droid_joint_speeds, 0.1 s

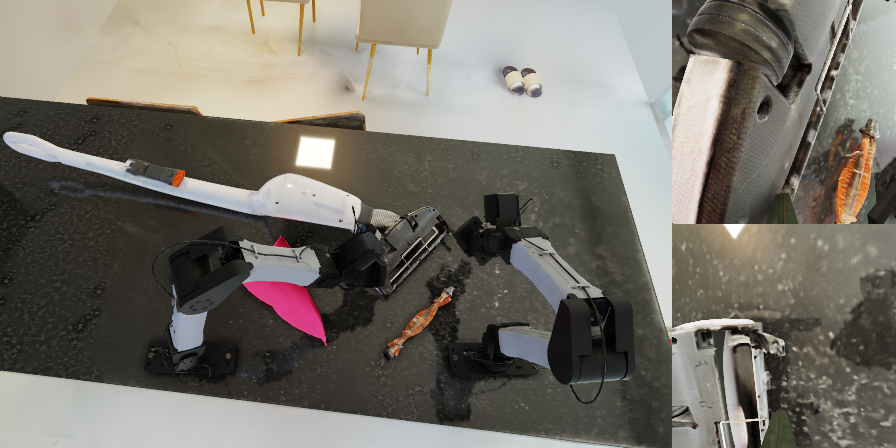R joints 5 70 36 -29 -9 55, 275 -298 82, 45 20 -87, -63 -62 -46, 0. L joints -66 110 64 -2 2 -59, 189 -100 61, 23 -62 -75, -23 -78 58, 0. Camera -198 28 989, 50 -1 -87, 0 -100 1

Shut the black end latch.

[-0.74, 0.14, -0.15, 0.23, -0.42, -0.55, 1.00, -0.02, 0.00, 0.00, 0.00, -0.01, -0.01, 1.00]
